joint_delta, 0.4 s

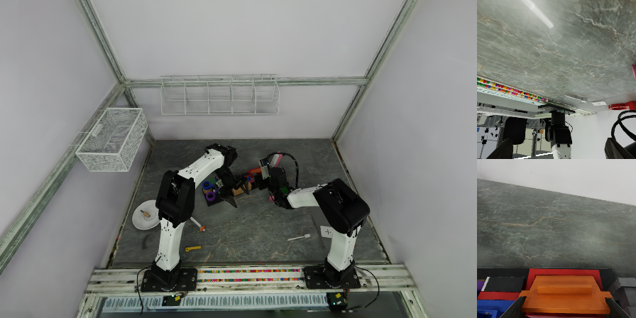R joints 32 110 49 36 7 4, 443 -66 87, 84 35 -42, 39 -92 0, 65. L joints -29 121 103 -82 38 -75, 276 35 132, -42 -48 -77, 77 -64 -2, 78. Camera -114 58 871, 64 -2 -77, -2 -100 1

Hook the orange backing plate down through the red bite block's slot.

R503490530390506513490
